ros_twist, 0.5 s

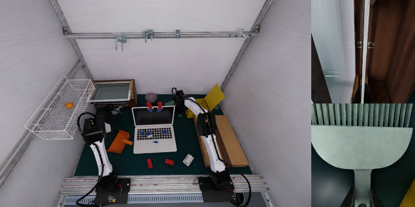R 535 -150 16, 26 5 -96, 43 -90 7, 21. L 554 410 118, 100 3 2, 3 -2 -100, 5. Camera -134 52 890, 66 0 -75, -1 -100 0

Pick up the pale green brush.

right_twist: {linear: {x: 0.000, y: 0.000, z: 0.000}, angular: {x: 0.00, y: 0.00, z: 0.00}}
right_gripper: {position: 0.000}
left_twist: {linear: {x: 0.025, y: 0.000, z: 0.004}, angular: {x: 0.00, y: -0.02, z: -0.01}}
left_gripper: {position: 0.000}
